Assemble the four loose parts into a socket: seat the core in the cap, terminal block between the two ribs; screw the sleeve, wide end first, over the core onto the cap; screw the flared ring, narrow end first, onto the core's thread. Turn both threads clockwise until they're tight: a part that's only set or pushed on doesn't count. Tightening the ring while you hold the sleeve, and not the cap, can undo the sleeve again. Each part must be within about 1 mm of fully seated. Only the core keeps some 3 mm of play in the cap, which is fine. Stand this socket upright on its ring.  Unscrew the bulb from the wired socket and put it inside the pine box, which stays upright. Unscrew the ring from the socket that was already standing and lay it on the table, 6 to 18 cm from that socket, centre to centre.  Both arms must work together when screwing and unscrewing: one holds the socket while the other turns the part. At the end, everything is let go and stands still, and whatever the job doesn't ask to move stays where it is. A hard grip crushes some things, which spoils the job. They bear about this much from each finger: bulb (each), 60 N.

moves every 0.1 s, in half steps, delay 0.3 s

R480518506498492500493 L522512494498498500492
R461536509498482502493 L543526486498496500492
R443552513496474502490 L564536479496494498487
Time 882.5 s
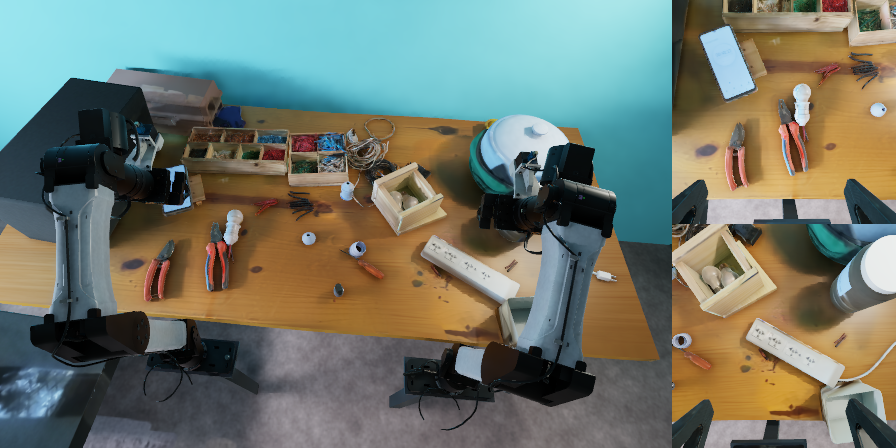C560 R591659343503589546600502491094 L414660357503589545600499494094

R433550516500468502494 L566532476500488498491
R429542520504466502500 L563526481504482500495
R447524516506474501500 L537516489504480500500
R447526516506474503493 L537518491504480500491
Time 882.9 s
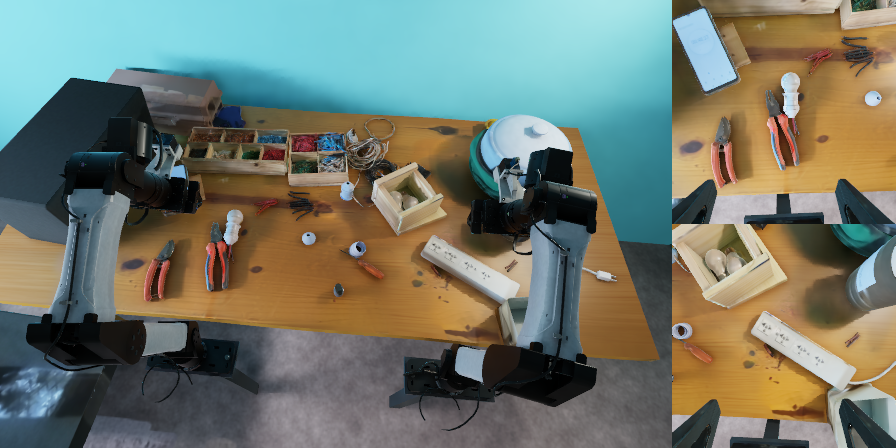C560 R584668344497591541600503500082 L424666353505592540600498491078

R441530517506472503493 L541522491504478498492
R429546516504468506500 L557534483502480500500
R443530513504474506500 L541522489504482498500
R445528517504474506493 L537520491504480498491
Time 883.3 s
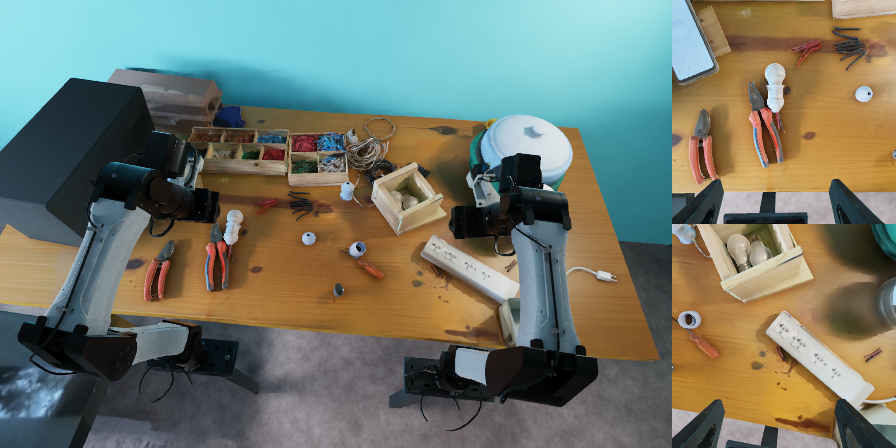C560 R576676347491591540599503513076 L433672350503592538600499494070

R440532521504472506493 L542522493504478498491
R425550520501466506500 L557530485502480500495
R441542515499472506500 L543524490502482500500
R443542517501472506494 L542528493500480500492
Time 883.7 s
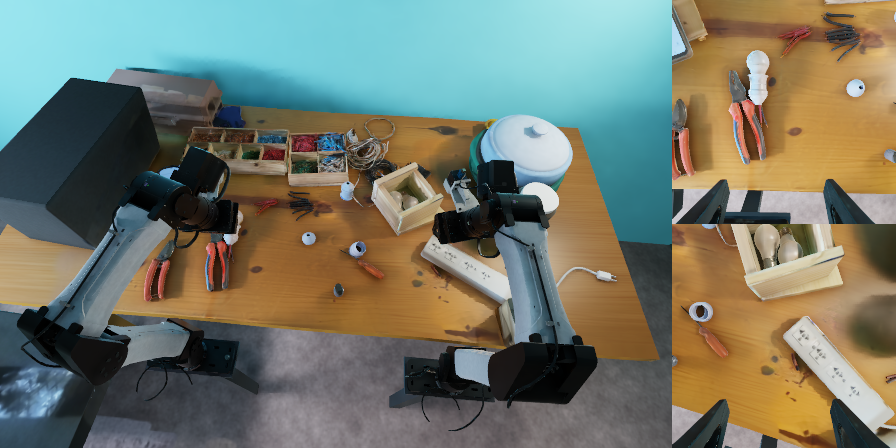C560 R568682349485591539596505526069 L443677347502593537600499498061

R439542519502470506494 L546534492500478500492
R425554518499466506500 L557542487500480500500
R439542513499472506500 L543532490500484500500
R441540515499472506500 L542530493500482500491
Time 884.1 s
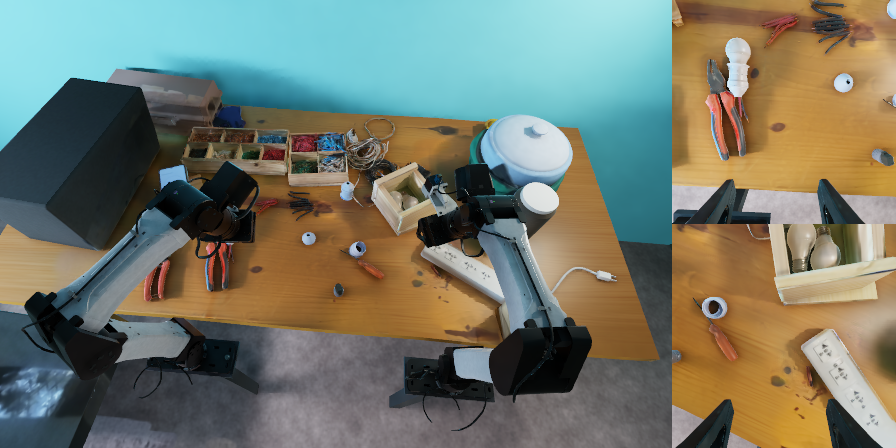C560 R560690351479591535592506539064 L452681344501593536600499501054

R437542515501470506500 L547530492500482500491
R425554516499466506500 L559540487498482502495
R441546509497472506500 L545532490500484502500
R441544509497472506500 L544532492500482500495
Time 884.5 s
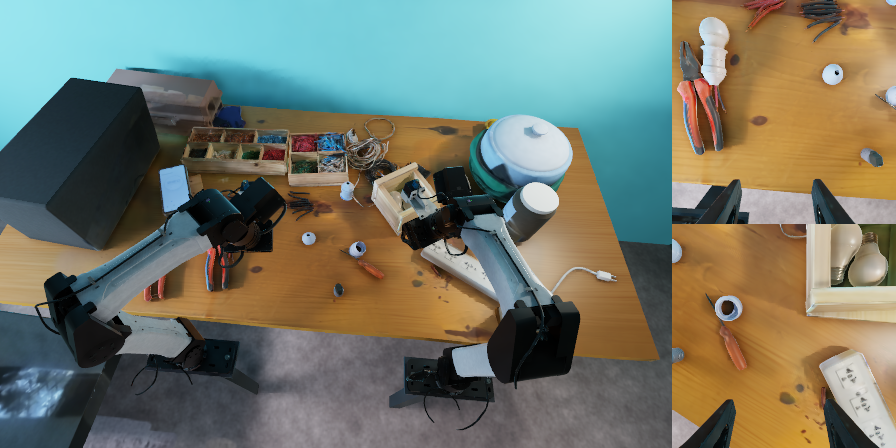C560 R551697354474592530586508551064 L462687340500594534600498505045

R437542511499470508500 L547530490502482500495
R425554512497464508500 L559538487500484502500
R438542507497470508500 L547530490500488502500
R444536507499474506500 L548526494500486500500
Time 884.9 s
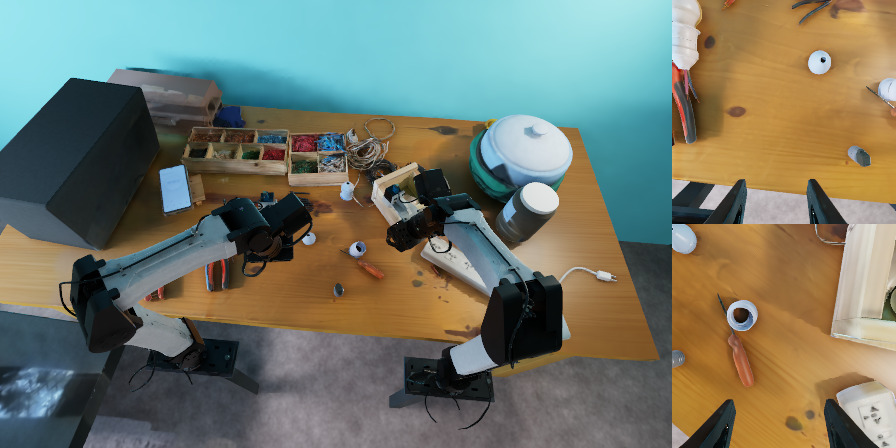C560 R543706356470592524578510562064 L471693338499595532600499509040

R445530509501474508500 L556520493502484498500
R437536511499470508500 L569526490502484498500
R449528508499476506500 L553520492502488498500
R462508507501484506500 L551522492502486498500
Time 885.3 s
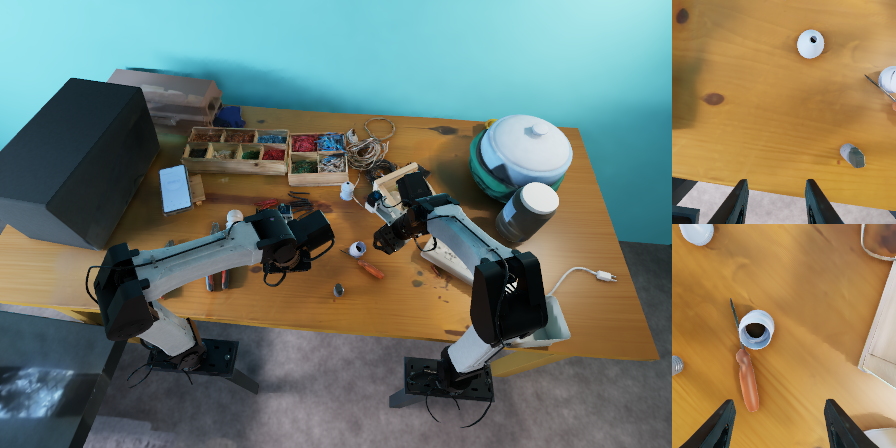C560 R535713357466592518570512571064 L480700334496596529599500512040

R475488508503490508500 L555520489500486498500
R477486508503492508500 L569528486498486500500
R480488506501492508500 L553526488498490502500
R482490502501494506500 L545524486498490500500
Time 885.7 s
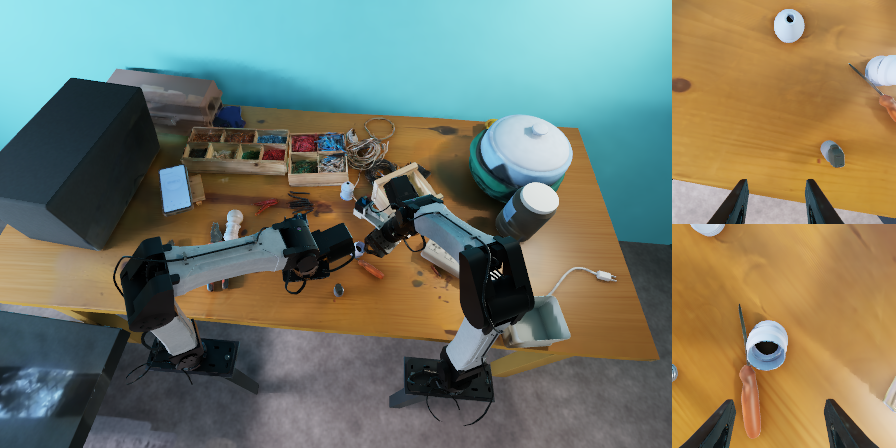C560 R531719358464592514564513576064 L490705332496596528599500516040

R484492499499494506500 L539518489498488500500
R484492501498494504500 L545518488498488500500
R484492499498494504500 L541520489498490500500
R486494497498496504500 L531518485496492502500
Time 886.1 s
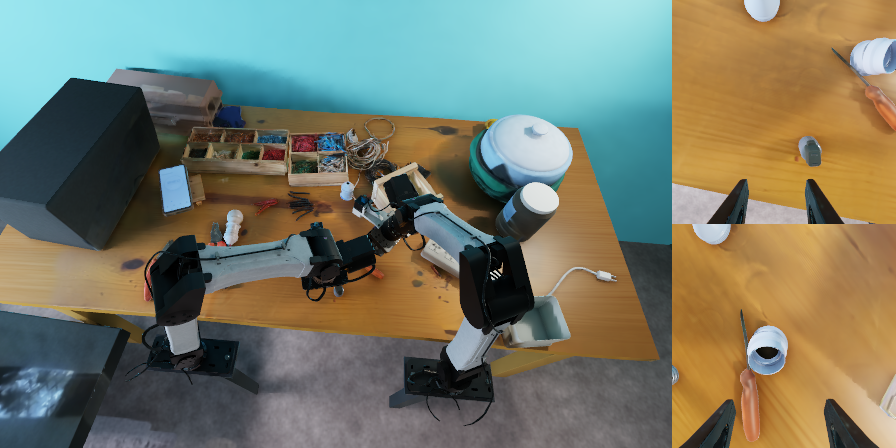C560 R530718358464592515563513577064 L499710329495596527598500518040

R492498495 L521512490496494502500
R496500494 L514506495498494502500
L509506493498494502500
L509508493498496504500
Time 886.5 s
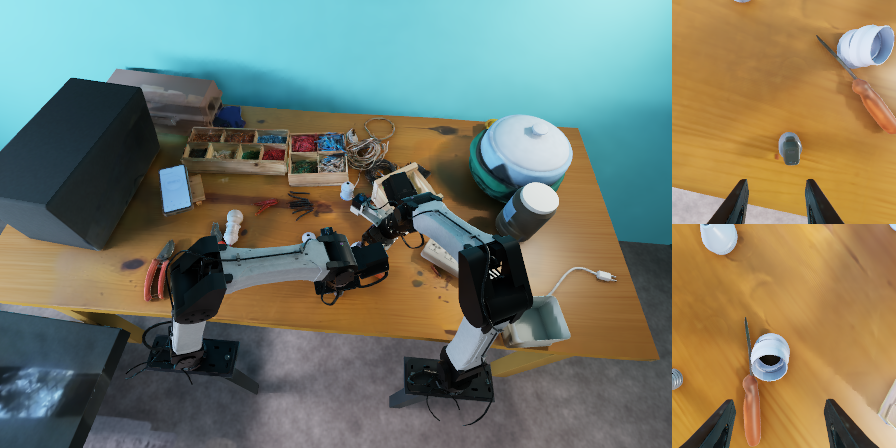C560 R528717359461591514561514578064 L506714328496596526598499521040

L513508493496496504500
L513510493496496504500
L509510491496496504500
L503508492496496504500
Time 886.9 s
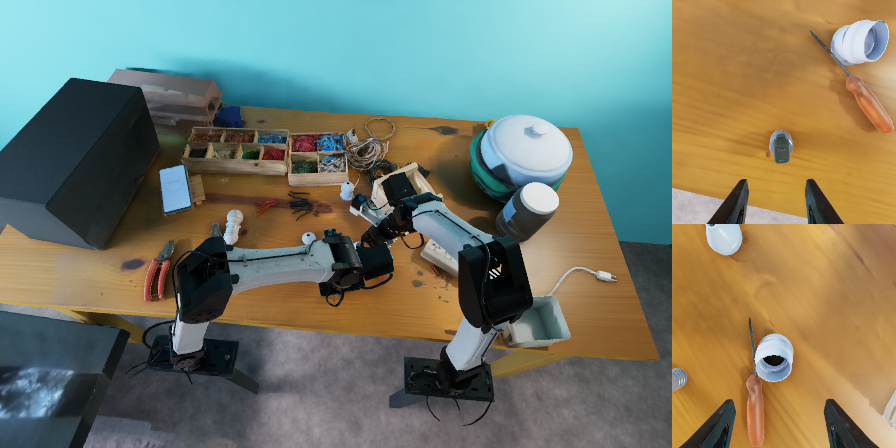C560 R528717359461591514561515578064 L508714327496596526598498522040

L499506494498496504500
L498502496498496504500
L498502496
L498502496
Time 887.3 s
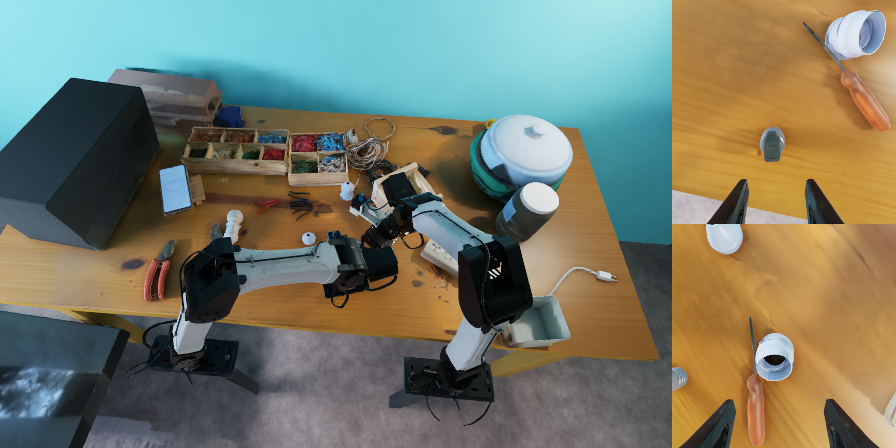C560 R528717358461591514561515578064 L510716327496597525597498523040

L498502496
L496502496
L492502497
L492500499
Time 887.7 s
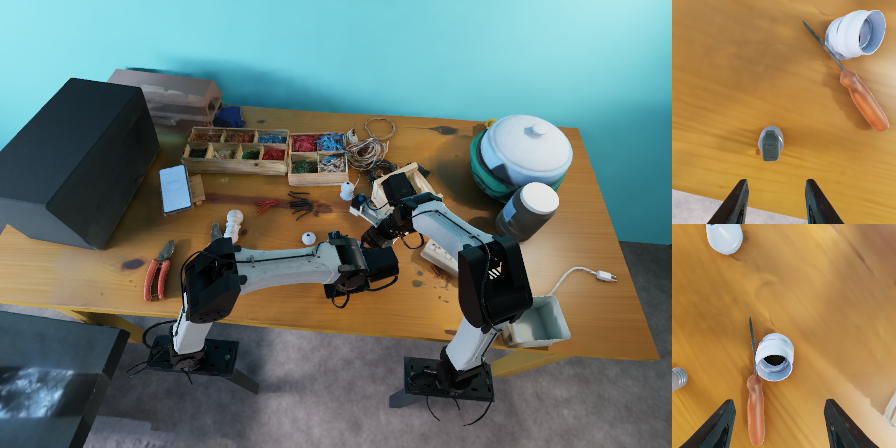C560 R528717358461591514561515578064 L510716326496597525597498524040

L494500499
hold
hold
hold
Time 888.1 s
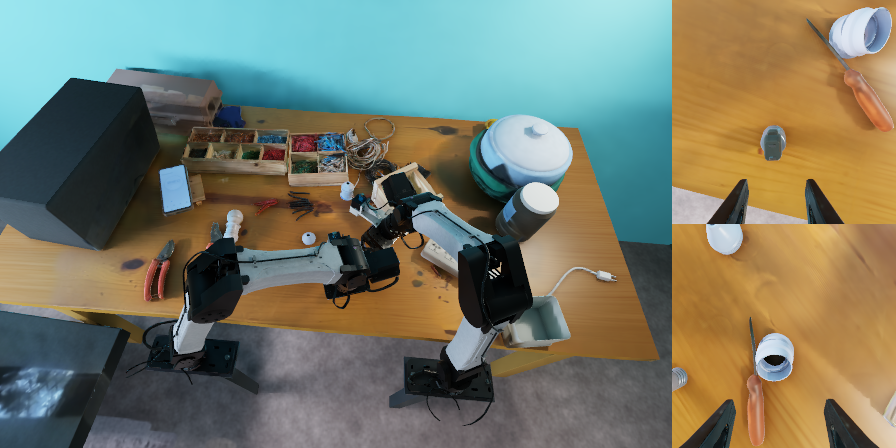C560 R528717358461591514561515578064 L509716326494597525597500524040

hold
R492518503502498500500 L498520504
R484532501502494500500 L497536508
R480542502502494500500 L497548508
R488534499 L496544504
R492532499 L499536506
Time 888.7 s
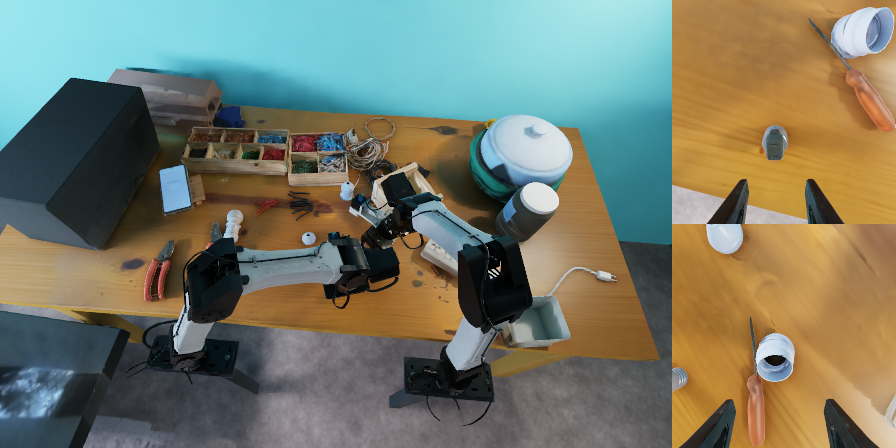C560 R527719359461591513560515579064 L509717326494597525597500524040

R494530497502498500500 L499528508
R494532497 L497526508
R496534494500496498500 L495526508
R496532494 L495526508
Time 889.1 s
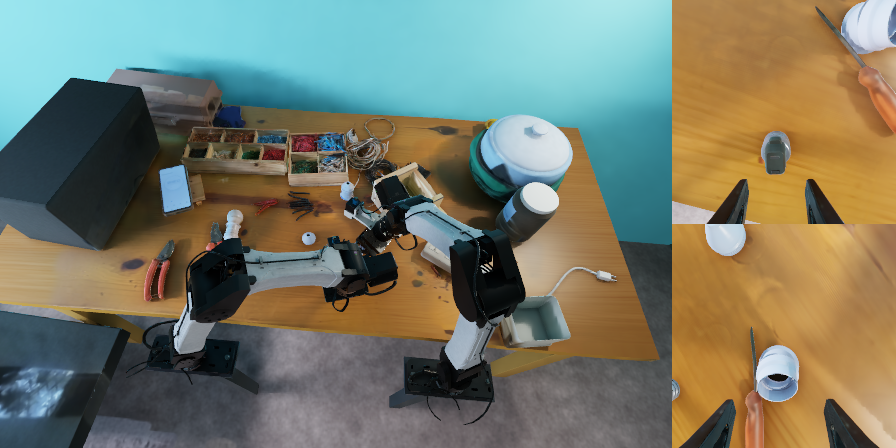C560 R524722359460591513558514580064 L509722326494597525597500524040

R496530494 L495526508
R497530492 L493526509
R499526492500498500500 L493524509
R503522492 L493518507
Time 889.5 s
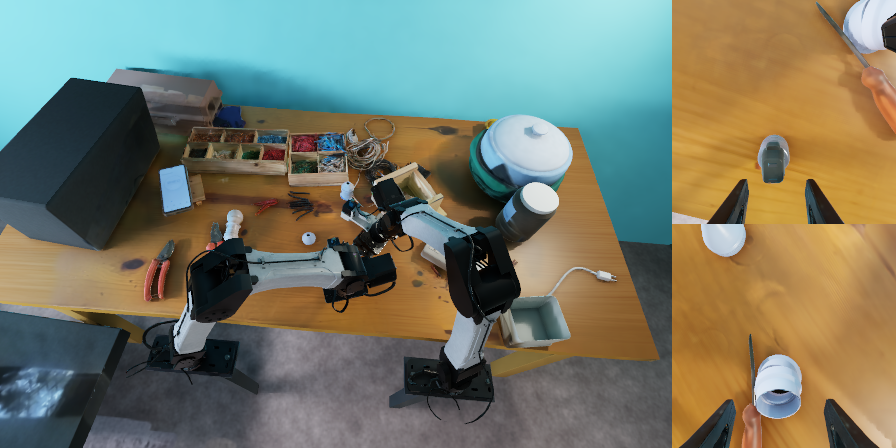C560 R522725360460591513557514581064 L509724326494597525597499525040

R505518494 L493514507
R505516494 L492512505
R505516492 L492512505
R505512492 L492512505
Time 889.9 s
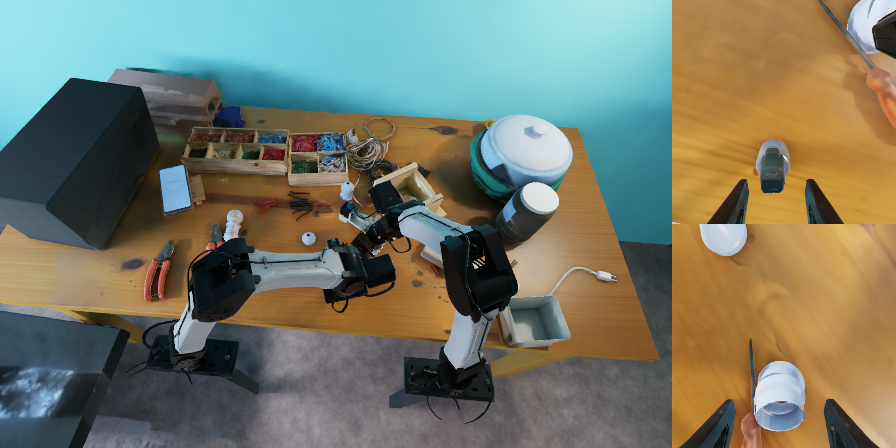C560 R521727360459590513556513581064 L509725327495597525597499525040

R504506496 L494510504
L496506502
hold
hold
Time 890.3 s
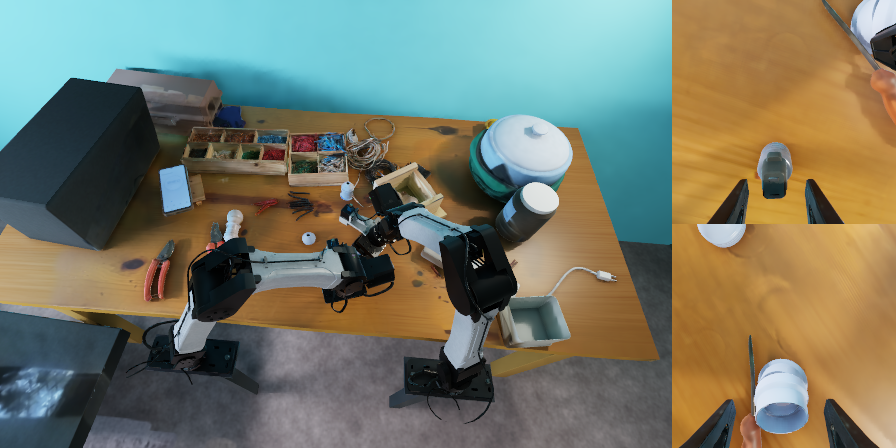C560 R522728359460591512556514581064 L508726327494597525597500524040

hold
hold
R502500498498500500495 L500500500500500500495
R502500498498500500495 L500500500500500500495
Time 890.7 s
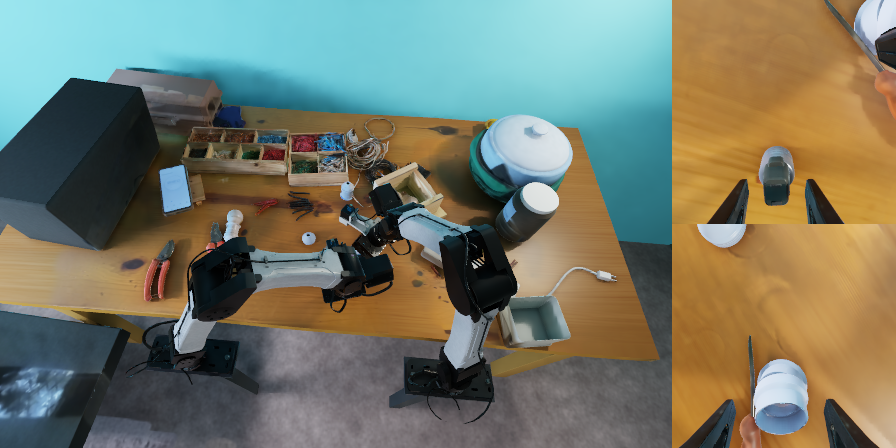C560 R522728359460591512556514582064 L508727327494597525597500524040

R500500498498500500490 L500500500500500500490
R500500498500500500490 L500500500500500500490
R500500498500500500490 L500500500500500500490
R500500500500500500490 L500500500500500500490
R500500500500500500490 L500500500500500500490
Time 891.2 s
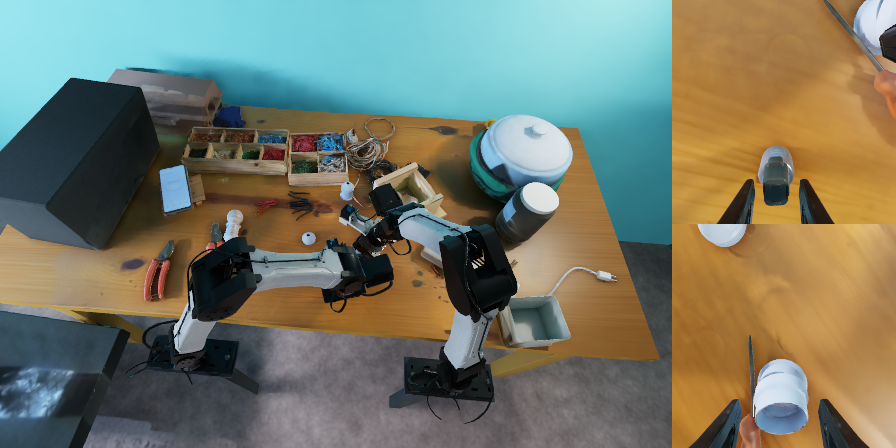C560 R522728359460591512556514582051 L508727327494597525597500524027

R500500500500500500490 L500500500500500500490
R500500500500500500490 L500500500500500500492
R500500500500500500490 L500500500500500500494
R500500500500500500490 L500500500500500500494
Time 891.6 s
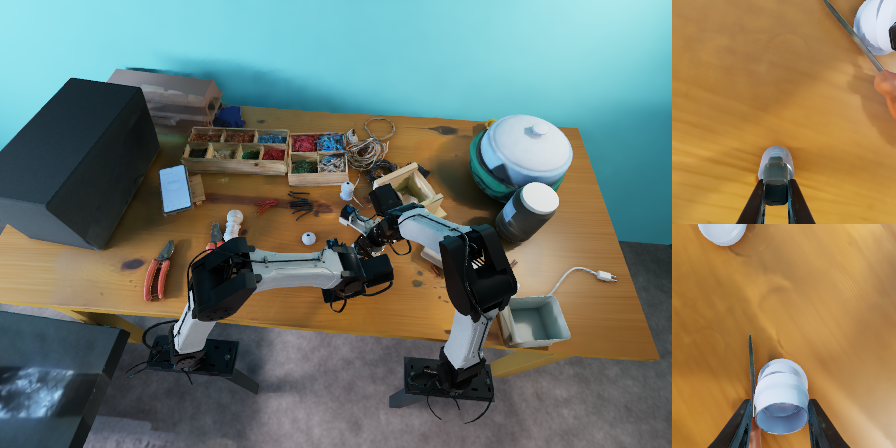C560 R522728359460591512556514582037 L508727327494597525597500524013

R500500500500500500490 L500500500500500500495
R500500500500500500495 L500500500500500500505
R500500500500500500495
R508484497500500500495 L496484500
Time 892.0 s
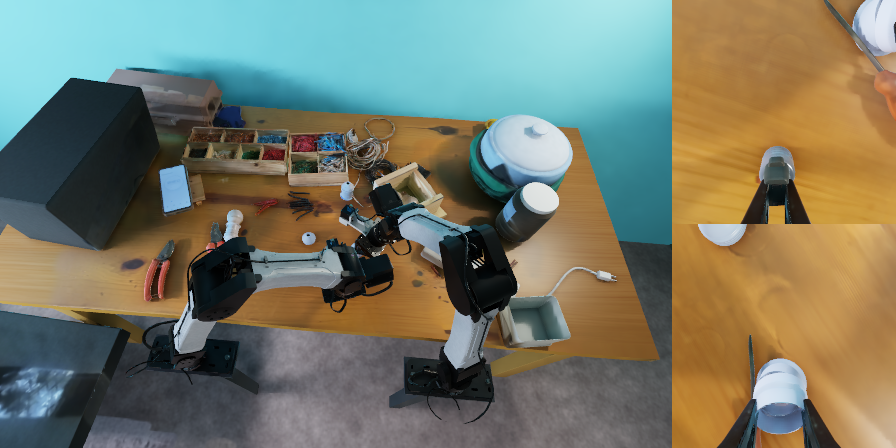C560 R522728359460591512556514582032 L508727327494597525597500524012

R514470497500500500505 L490468501
R519444492502502502500 L482442505503506492500
R525420490504504506500 L479416510508512481500
R513402491516510519500 L477392512513520469500
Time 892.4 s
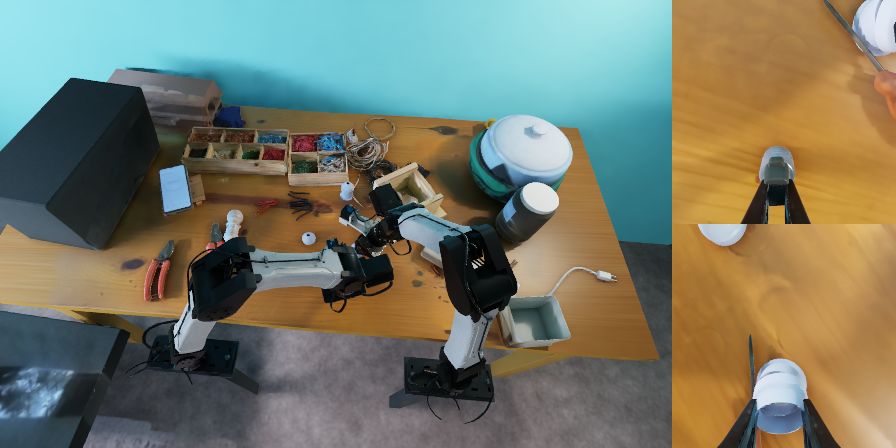C560 R522729358460591512556514582032 L508727327494597525597500524012

R499400490525514530500 L487380517518526456500
R487408485525518538500 L496382520520532450500
R479412490526520544500 L500390520522534450500
R474406502530520550500 L504392522522534450500
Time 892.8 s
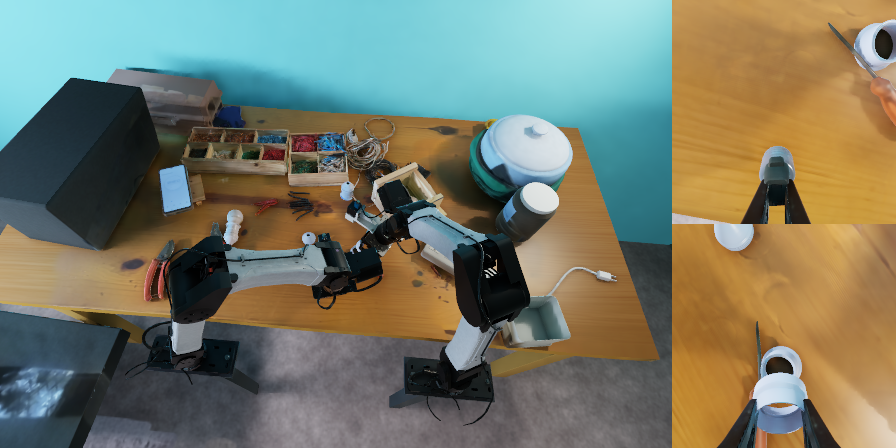C560 R526718356456588517558514581032 L502716328504596528598491517012

R472400506533520553500 L508390519522536450500
R472394506533516555500 L508388519524536448500
R470388506533514557500 L507386517524538448500
R470384506533510559500 L507384513526538446500
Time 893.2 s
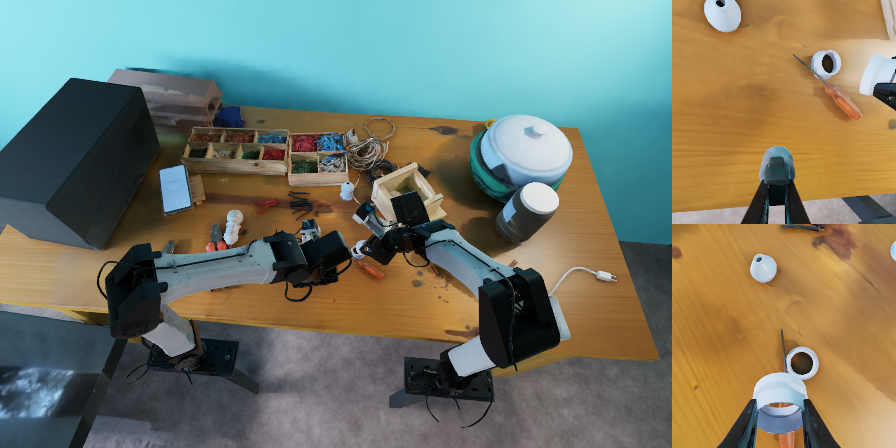C560 R524710351442576529561517577032 L498703331527590533596470502012

R472380502535506559500 L507380513526540446500
R472376500535502561500 L507378509528540446500
R474372498535500561500 L507374509528542446500
R473366494535494559500 L508372505529542443500
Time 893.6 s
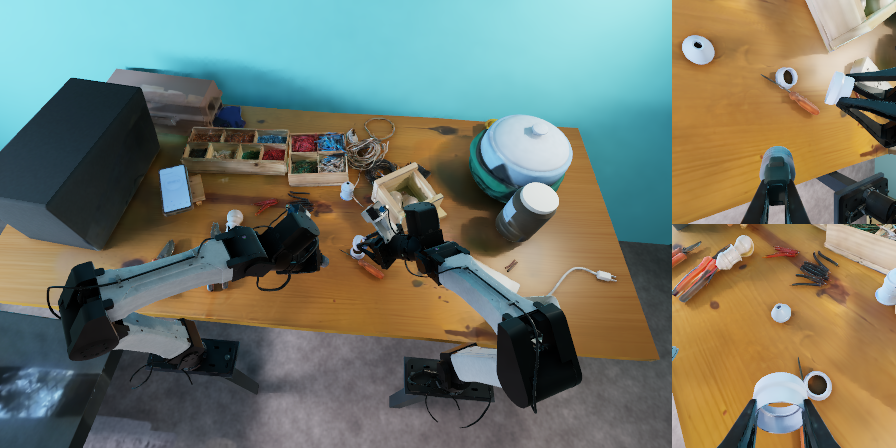C560 R521699348427556540560524576032 L494691334551579534586451486012

R475362492537492559500 L506372503529544443500
R477358488539486557500 L504370498531544443500
R478358482539482557500 L504366496531546443500
R480356478541478555500 L503362492533546443500
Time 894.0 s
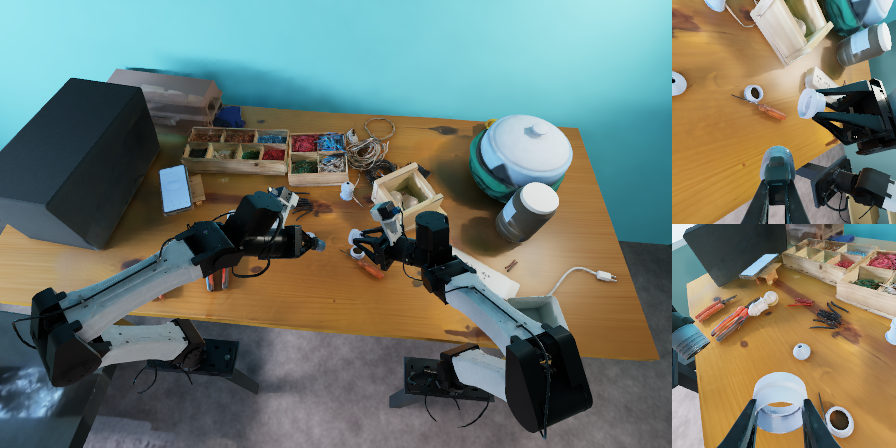C560 R517687346416530544552530580032 L491678338570563532571436472012

R482356473540474551500 L501360488535548443500
R483360469540470547500 L499356486537548443500
R485362465540468543500 L495350482539548441500
R489374467537472535500 L508368477538542449500
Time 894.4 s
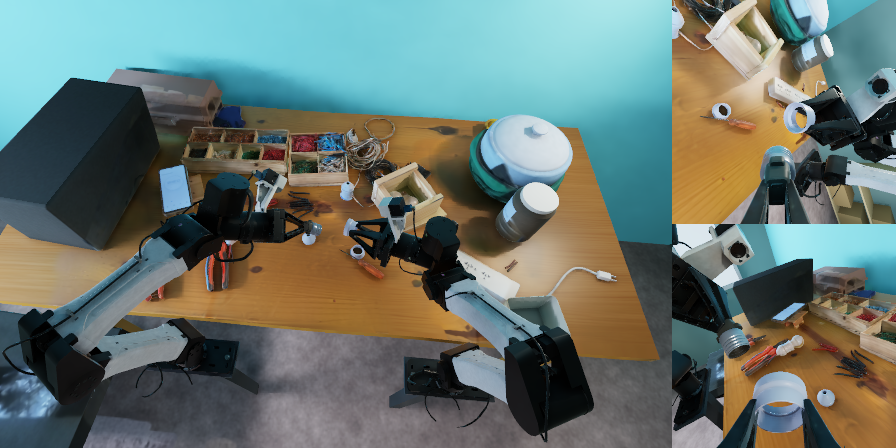C560 R513672344407503537537529588032 L489666342586544525551424459012

R494384470535476529500 L520390474535536459500
R496396474530482524500 L526414474528528470500
R498416480524486520500 L520430478522522474500
R499432486519492514500 L516438481520516478500
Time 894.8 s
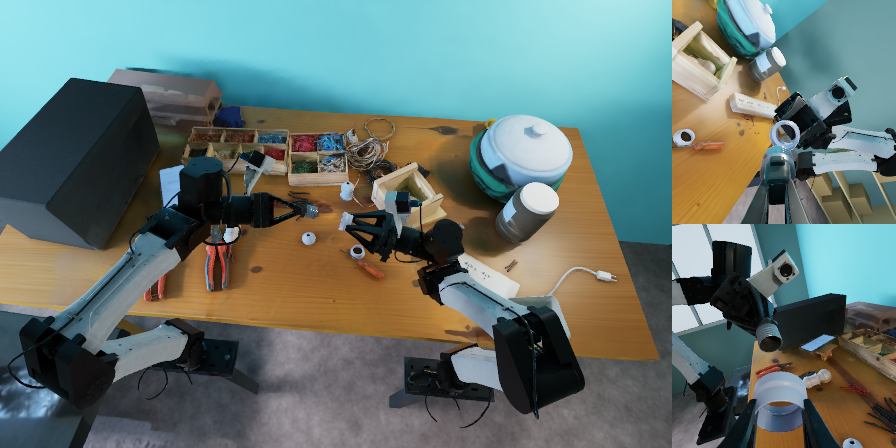C560 R510660340404485522518523596032 L488653343596523515527421446012

R501446492515496513500 L518448480519514482500
R504452496513498511500 L520458480515510487500
R504460500509500509500 L520466480513508489500
R504462502509502507500 L521470484513506491500
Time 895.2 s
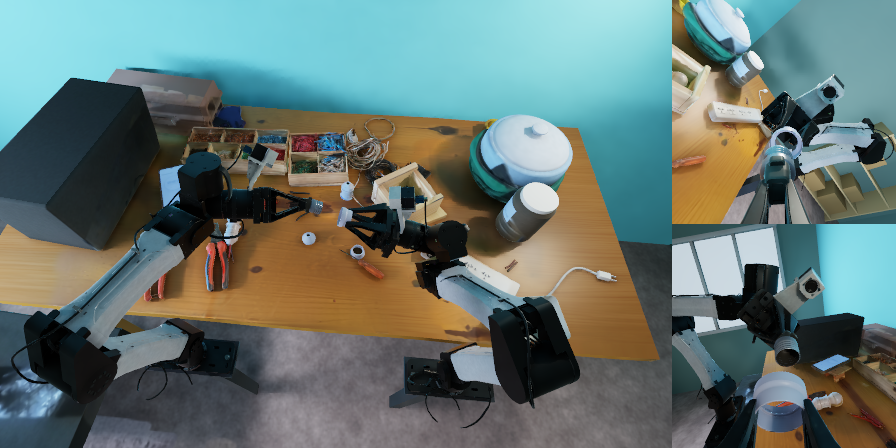C560 R510653338403478514511516598032 L490648343598515510518421441012

R502464500509502507500 L515470489513504491500
R502464502507504507500 L509470493513502491500
R502468502507504507500 L506468496513500491500
R504478504504504506500 L503468494513500491500
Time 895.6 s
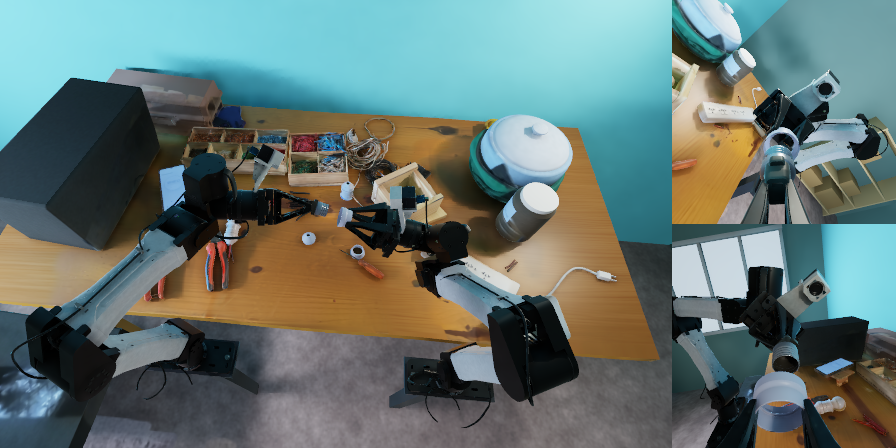C560 R509652338403477512509515598032 L493648341599514507516421440012

R504484502502504504500 L503468494511502491500
R504490502 L503470492511502491500
R502494500 L501472494511502491500
L501476494509502493500
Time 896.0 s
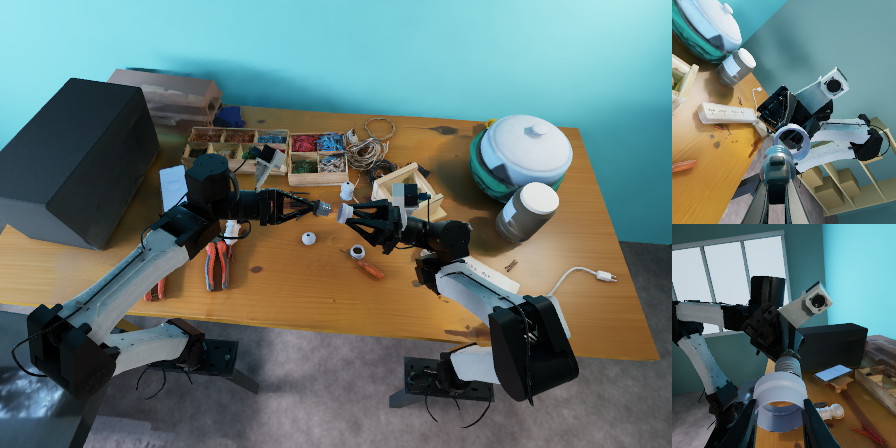C560 R510649338404475512509513599032 L494648341599514507516422440012

L499484494506500496500
L498490494
L498494494
L498498498
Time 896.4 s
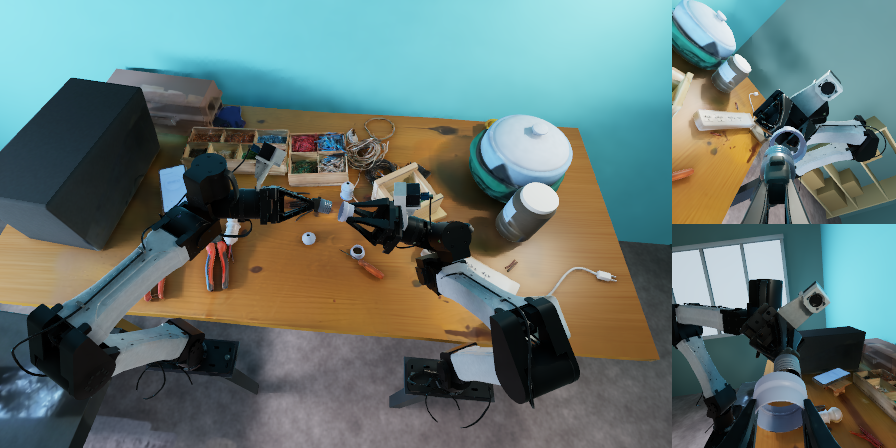C560 R510648338404474513510512599032 L495646341599511507513424437012

hold
L500504502
L500504502
hold
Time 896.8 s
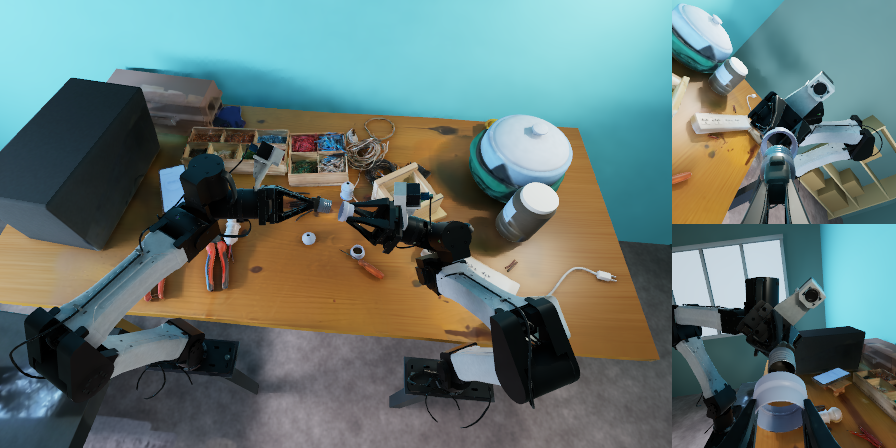C560 R510648338404474513510513599032 L494644340599509507512424436012

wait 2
L508504499
L514506497
L518506497
L518506498
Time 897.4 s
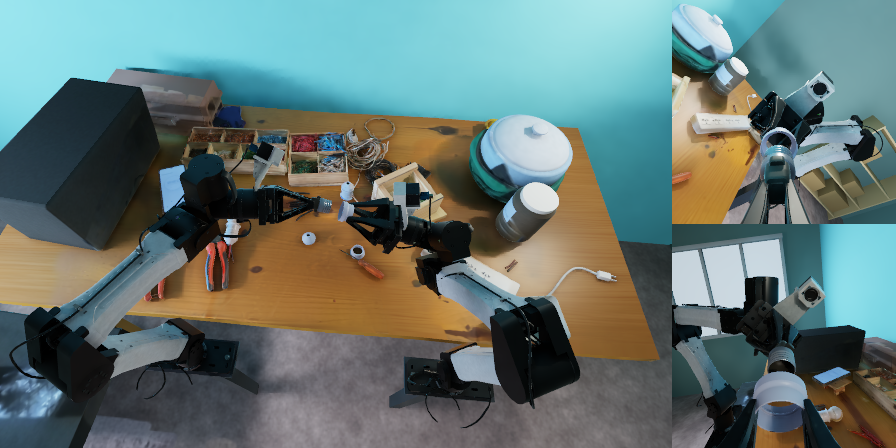C560 R510648338404474513510513599032 L494644340599509508512424436012

L518506502
L520506504
L517506507
L511506509
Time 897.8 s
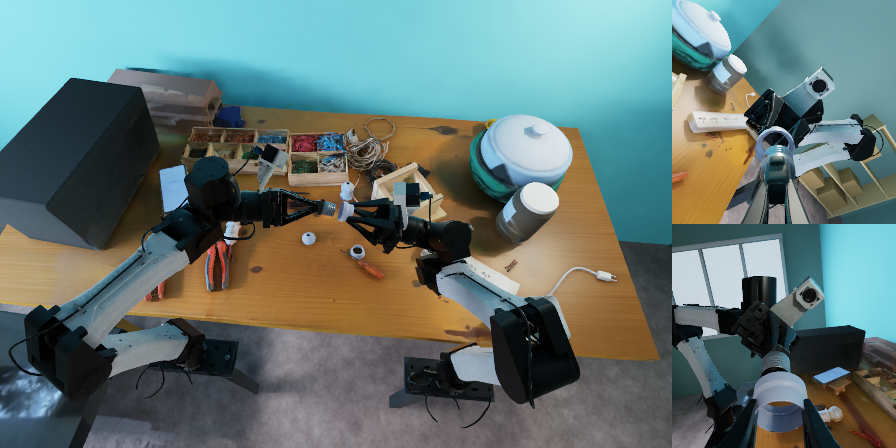C560 R510648338404474513510513599032 L497645338599510507512424436012

L507504509
L505502508
L504504506
L504504506
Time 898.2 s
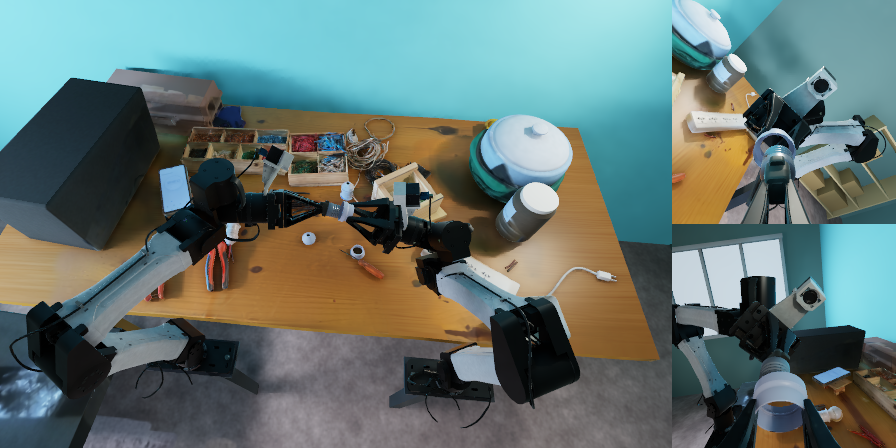C560 R510648338404474513510513599032 L498645338599510507513424436012

L504504504
L502502502
hold
hold
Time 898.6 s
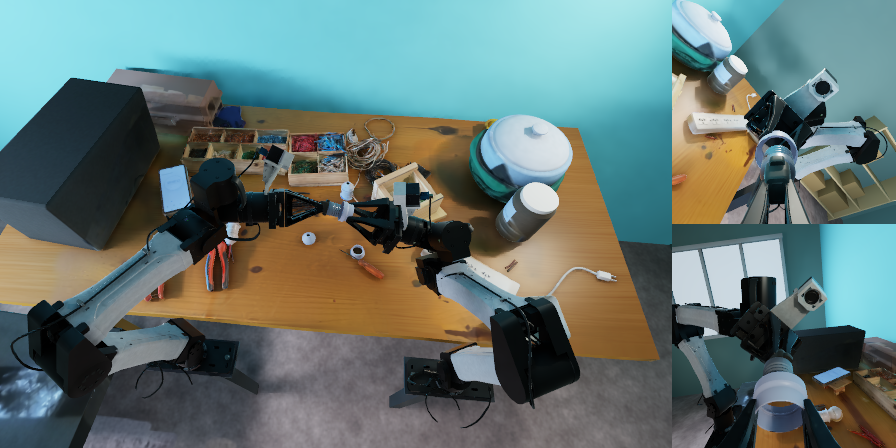C560 R510648338404474513510513599032 L499645339599510508513424436012

L506502499
L512504499
L512504501
L508502501
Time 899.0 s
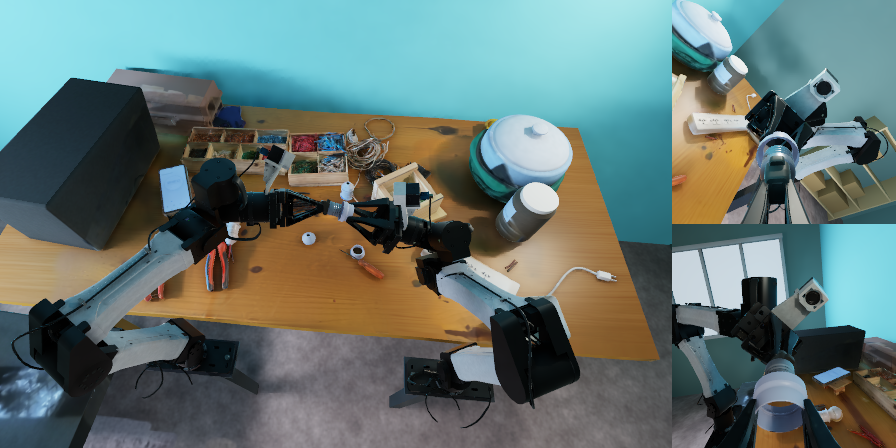C560 R510648338404474513510513599032 L499645339599510508513424436012

hold
hold
hold
R500500500518504498500
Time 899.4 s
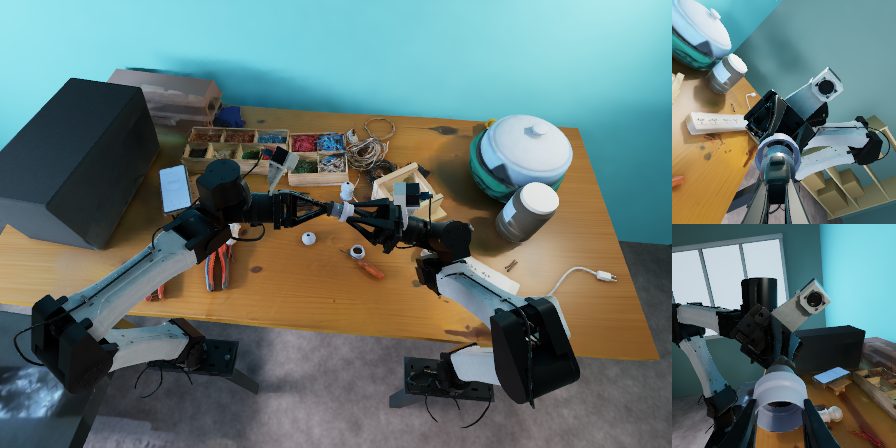C560 R510648338404474513510513599032 L501646339599510507513424436012

R496500500536510495500
R494498501550514494500
R492498503558516493500
R488496503560518493500
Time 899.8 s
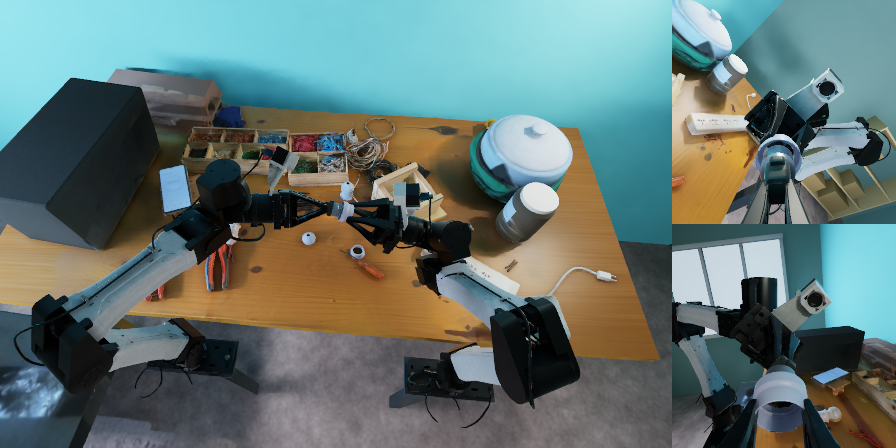C560 R510648338404474513512508599032 L501646339599510508513424436012

R486496503562518493500
R486498505562518493500
R487498509562520493500
R485496509562520493500
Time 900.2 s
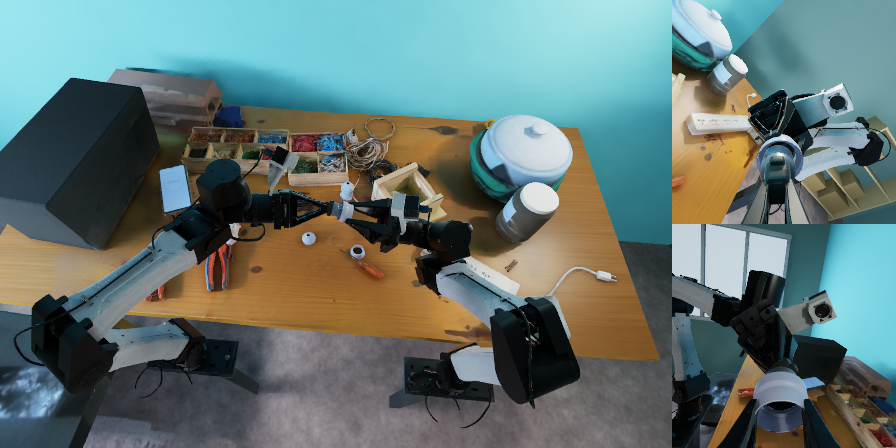C560 R509648337404474512518479596032 L501646339599510508513424436012

R483496509562520493500
R483496507562520493500
R485498507562520493500
R485500509562520493500
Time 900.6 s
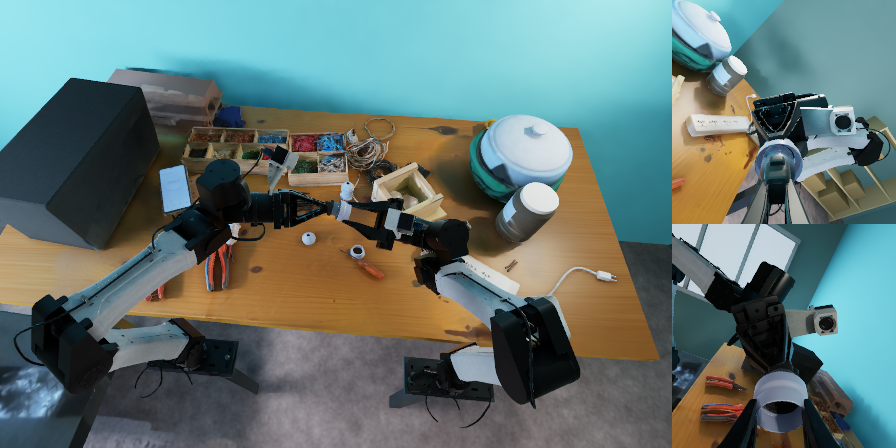C560 R508647338404474513524451584032 L501646339599510507512424436012

R485500509562520493500
R485498511562520493500
R483498511562520493500
R483498511562520493500
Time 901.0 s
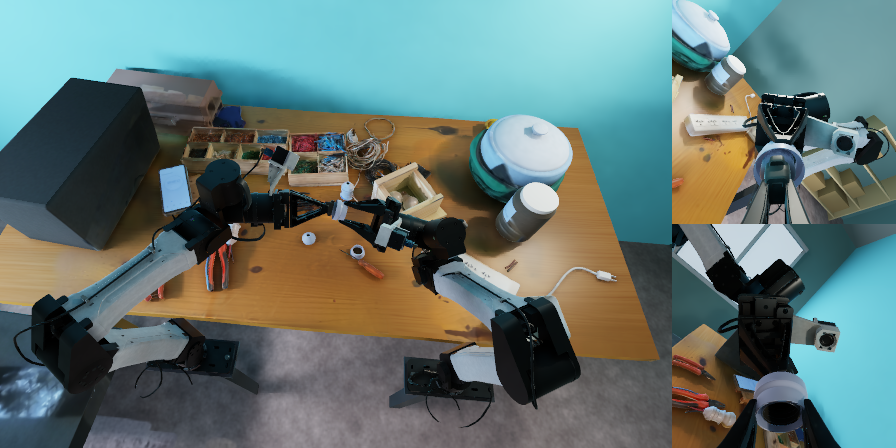C560 R506647338404474512528427563032 L501646339599510507512424436012

R483498511562520493500
R485496511562520493500
R485496513562520495500
R485496513562522495500
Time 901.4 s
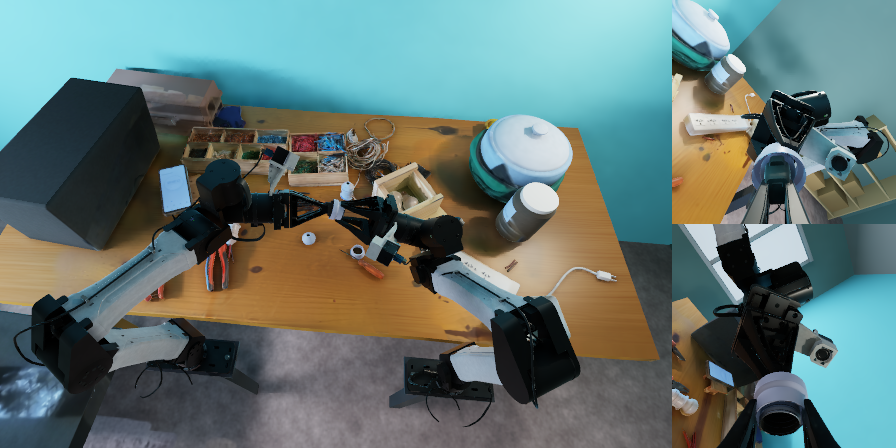C560 R505647338404475512528411536032 L501646339599510507512424436012

R483496513562522495500
R485494511564522495500
R483494511564520495500
R485494509546514496500
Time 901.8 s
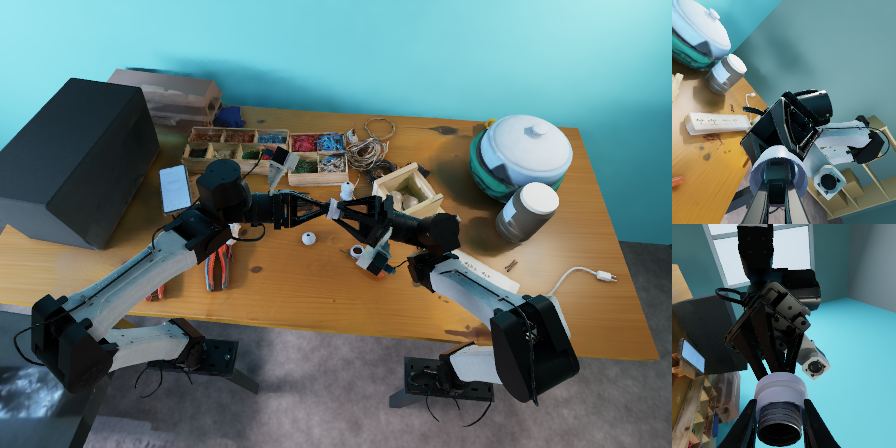C560 R503647338404475512526404506032 L501646339599510507512424436012

R483494507528510498500
R482494505514506501500 L502502496
R482494505508504501500 L502502496
R500500500500500500500 L501502494
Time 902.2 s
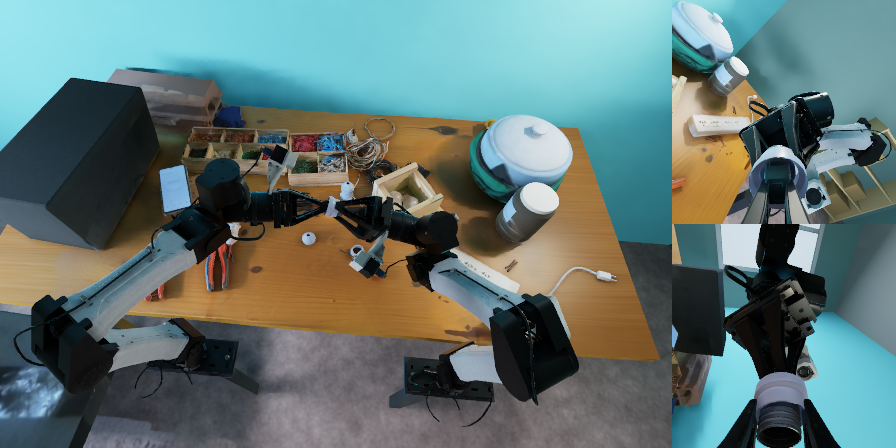C560 R503646339404475513522404481032 L500646340599510509513424436012

L503504494
L503502494
L503504494
L503502494
